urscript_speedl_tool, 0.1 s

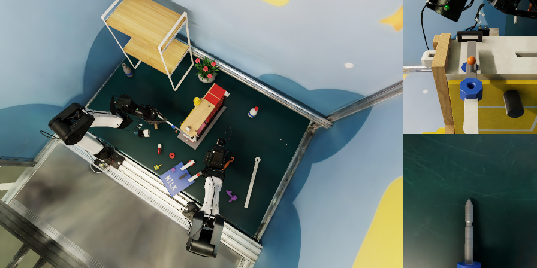R 81 986 103, 10 88 47, 95 6 -31, 13. L -172 850 249, 94 1 -35, 0 100 1, 10. Camera 1007, 1 98 21, 100 -1 0

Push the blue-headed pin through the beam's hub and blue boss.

speedl(in_tool([-0.033, -0.047, -0.176, -0.54, 0.32, 0.46]), a=5) # right
rq_move(255) # right
speedl(in_tool([0.000, 0.000, 0.000, 0.00, 0.00, 0.00]), a=5) # left
rq_move(255) # left
